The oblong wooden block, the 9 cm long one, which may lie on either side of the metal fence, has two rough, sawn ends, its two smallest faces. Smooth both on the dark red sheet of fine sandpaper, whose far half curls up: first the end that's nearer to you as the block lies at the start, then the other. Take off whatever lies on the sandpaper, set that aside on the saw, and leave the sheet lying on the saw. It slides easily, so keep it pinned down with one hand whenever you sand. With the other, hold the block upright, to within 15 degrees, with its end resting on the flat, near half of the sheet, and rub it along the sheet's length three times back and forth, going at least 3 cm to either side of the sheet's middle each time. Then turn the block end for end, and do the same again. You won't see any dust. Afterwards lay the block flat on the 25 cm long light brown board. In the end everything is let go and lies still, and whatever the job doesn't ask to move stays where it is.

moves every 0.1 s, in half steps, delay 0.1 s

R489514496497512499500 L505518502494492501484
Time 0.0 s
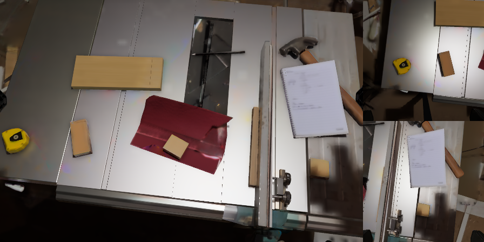C567 R592636318500588548600500500092 L414637316502589546600497500093

R477528493496526500500 L511536504487486501484
R438544495500536500500 L532570517476480500492
R413548497508544499500 L547594527468478501500
R392552498513544499500 L558614531462476499500
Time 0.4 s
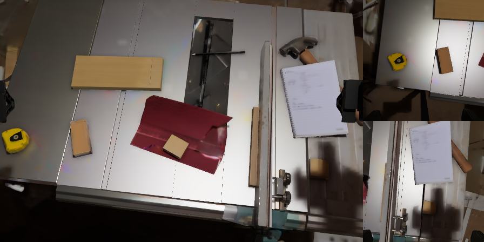C567 R583643318503590544600499496092 L419644317502592538600497503077

R389554502513548501500 L560616530461476500500
R386556505514546502500 L558616527462476497500
R383558508513546505500 L557616525462478497500
R378564511511544504500 L552622518462478497500
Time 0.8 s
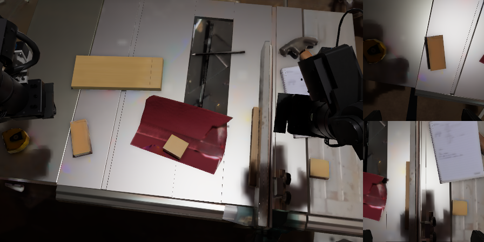C567 R560653317508588546599498487092 L430665322501599515599497510077

R375566510511542504500 L549626517461480496500
R373566511511540506500 L540622511463482495500
R370562512512540508500 L532618508464484494500
R364556515515538509500 L526592504473488494500
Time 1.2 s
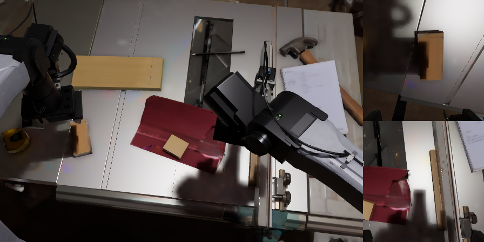C567 R537668316515589543597495476092 L436686325500600493598501518077

R355546519518536512500 L520570504480492496500
R356546516516534512500 L516536502491494495500
R358548515515530509500 L513516501496496495500
R390540510511522504500 L513504499
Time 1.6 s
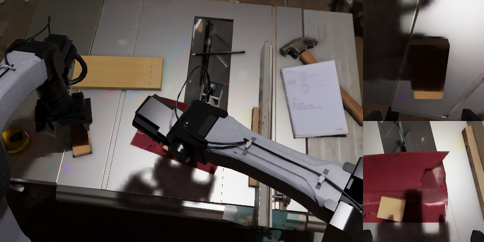C567 R513680316520588543594496465092 L437697326502598483598502522077

R422528507509514500500 L511504500
R460506509510510502500 L511504500
R477490512511508506500 L511504500
R488484512511506504500 L509504500
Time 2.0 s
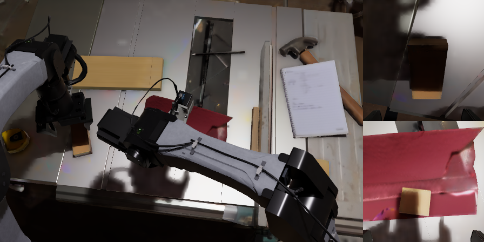C567 R502687316524588542591494460092 L438697326502598482597502522077

R488484512509504505500 L506502499
R490486511508504503500
R491488509508504503500
R493490508507502501500
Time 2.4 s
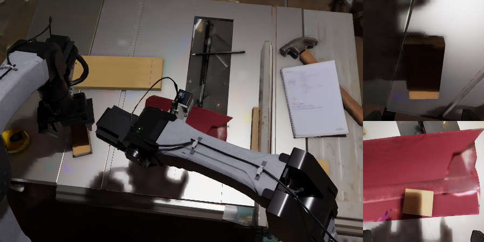C567 R501686317523587543591497459092 L438698325503598482597501523077

R495496504
hold
hold
hold
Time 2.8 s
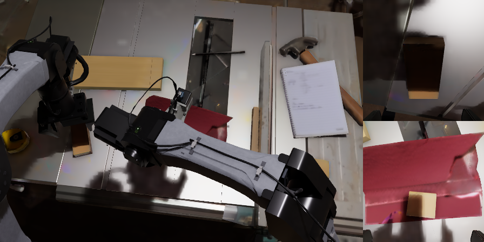C567 R500685318523586545591498458092 L438698325503598482597501523077

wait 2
R507512501499502498500 L500508496
R514524502 L502516490497502499500
R522550510497508497500 L503532483493502499500
R531574515497512497500 L503544481491502500500
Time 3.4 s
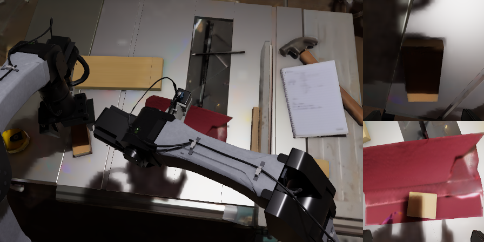C567 R500686318523586545591498458092 L439699325504598482597501523077

R528586514497512497500 L502550484488502499500
R530590513496512495500 L500548485488502499500
R526576508496510495500 L500538489493502499500
R521564504496506495500 L498532490
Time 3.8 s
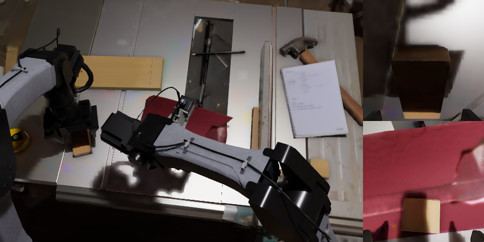C567 R501698320525586545589499454092 L439706324504598479597501523077

R519550503497504497500 L498528490
R518544501 L498528490
R518542501 L498526490
R518540501 L499524492
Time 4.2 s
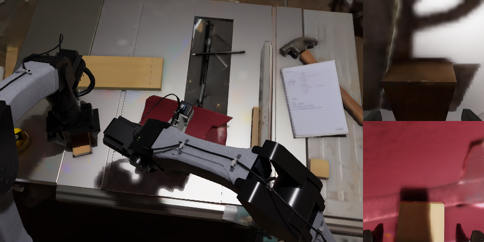C567 R501704320525586544588499453092 L439710324504598479597501523077

R514532502 L498518496
R508524503 L499512498
R506518504 L499508498
R505510506 L499508498
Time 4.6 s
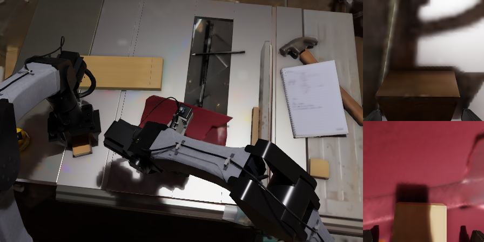C567 R501708320526586544588497453092 L439712324504598478597501523077

R503502507 L498508501
R503500507 L498508501
R505500506 L498508501
R504500505 L498508501
R504500505 L498508501
R503500503 L498508501
